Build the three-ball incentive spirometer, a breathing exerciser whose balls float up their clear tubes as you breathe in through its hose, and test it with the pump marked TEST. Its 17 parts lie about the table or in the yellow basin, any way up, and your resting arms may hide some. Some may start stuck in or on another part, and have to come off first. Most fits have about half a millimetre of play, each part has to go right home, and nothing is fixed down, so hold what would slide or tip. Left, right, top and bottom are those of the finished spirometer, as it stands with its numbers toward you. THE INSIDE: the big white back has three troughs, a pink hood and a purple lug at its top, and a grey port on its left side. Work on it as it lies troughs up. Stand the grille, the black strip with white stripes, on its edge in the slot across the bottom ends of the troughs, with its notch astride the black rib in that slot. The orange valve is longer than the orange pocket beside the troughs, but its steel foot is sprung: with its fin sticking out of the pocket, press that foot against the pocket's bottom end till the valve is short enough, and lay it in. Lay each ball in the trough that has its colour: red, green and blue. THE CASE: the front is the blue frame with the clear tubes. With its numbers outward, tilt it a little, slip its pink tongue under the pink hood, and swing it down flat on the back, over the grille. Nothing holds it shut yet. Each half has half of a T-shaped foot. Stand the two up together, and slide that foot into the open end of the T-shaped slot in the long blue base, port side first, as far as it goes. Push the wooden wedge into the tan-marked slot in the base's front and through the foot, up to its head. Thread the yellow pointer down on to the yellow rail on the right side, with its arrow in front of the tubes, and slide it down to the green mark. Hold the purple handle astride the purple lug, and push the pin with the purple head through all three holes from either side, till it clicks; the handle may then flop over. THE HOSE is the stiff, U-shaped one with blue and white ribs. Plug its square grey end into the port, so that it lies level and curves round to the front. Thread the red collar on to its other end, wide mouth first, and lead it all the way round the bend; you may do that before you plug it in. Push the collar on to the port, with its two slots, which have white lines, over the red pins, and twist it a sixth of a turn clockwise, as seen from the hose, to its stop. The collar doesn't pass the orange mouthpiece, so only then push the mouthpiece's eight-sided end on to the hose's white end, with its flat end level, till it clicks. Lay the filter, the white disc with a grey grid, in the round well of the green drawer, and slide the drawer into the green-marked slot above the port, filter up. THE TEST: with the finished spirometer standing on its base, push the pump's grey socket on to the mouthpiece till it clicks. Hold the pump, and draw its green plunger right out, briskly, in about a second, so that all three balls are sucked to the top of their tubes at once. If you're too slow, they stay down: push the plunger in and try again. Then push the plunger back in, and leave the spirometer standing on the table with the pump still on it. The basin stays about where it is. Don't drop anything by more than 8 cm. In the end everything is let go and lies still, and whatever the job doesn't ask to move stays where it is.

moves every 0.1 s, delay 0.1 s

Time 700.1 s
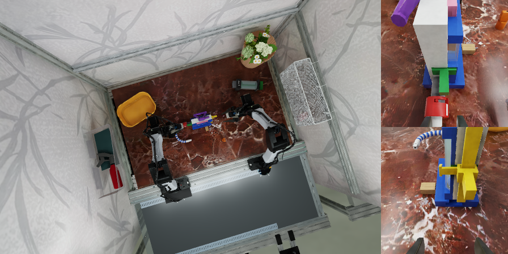C587 R554824276415549479474497597048 L487819264583552521527495404022

R537501482504502472500 L501493501
R535505479503502472500 L501493501
R532506478502503471500 L501494501
R528506477503503471500 L501495501
R524504476503503471500 L501497500
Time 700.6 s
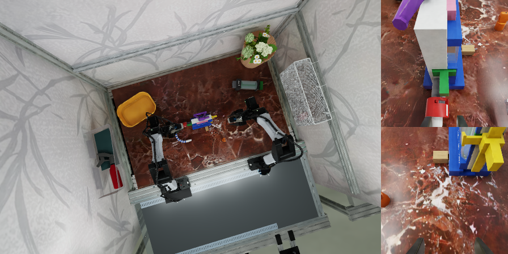C587 R564823271435574487474494596048 L487818264583552521527496404022

R521503477503505471500
R520504477503506471500
R517504476503507471500
R515504476503507471500
R512503477504508471500
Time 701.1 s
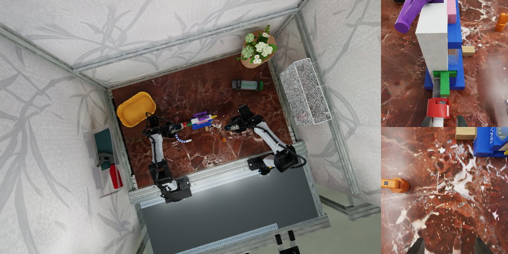C587 R565823261462592493471495595048 L487817264583552521527496404022

R510501478505509471500
R505497479506509471500
R501493482508509472500
R497493482508510472500
R498499482507510472500
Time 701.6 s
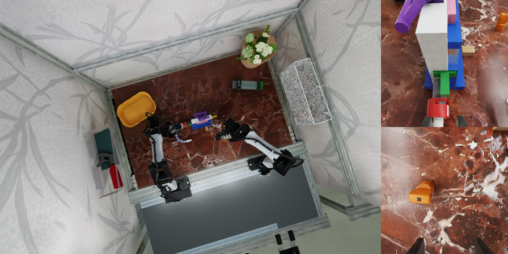C587 R561823249492600501469497595048 L487817264583552521527496404022

R504501488505510477500
R505500492504510481500
R504498495504509485500
R501497496503507487500
R500498494502505489500
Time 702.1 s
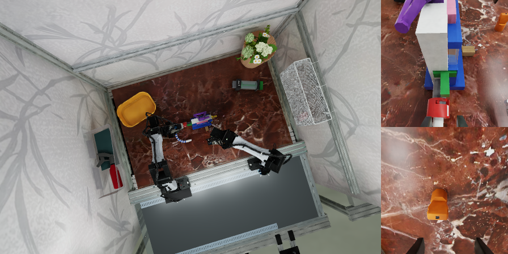C587 R556823243514599507473497596048 L487817264583552521527496404022

R503498496502505490500
R504499498502505490500
R504499499501504491500
R503499499501504491500
R503499499501503491500
